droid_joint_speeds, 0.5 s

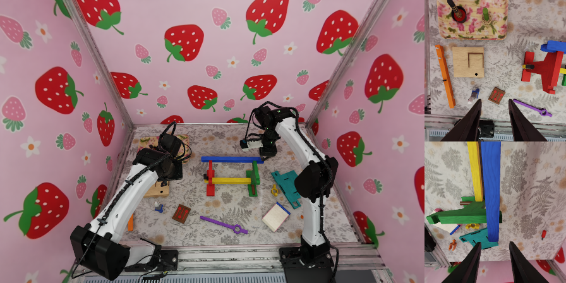R joints 19 123 127 -93 -1 -69, 386 -172 182, 0 3 -100, 100 -4 0, 47. L joints -21 77 77 -71 -8 -25, 273 226 217, 35 1 -94, 8 -100 2, 45. Camera -107 71 893, 63 -1 -78, -2 -100 0

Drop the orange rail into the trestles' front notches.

[0.00, 0.01, 0.01, 0.00, 0.00, 0.00, 0.49, 0.42, -0.32, -0.32, 0.07, 0.13, 0.33, 0.52]
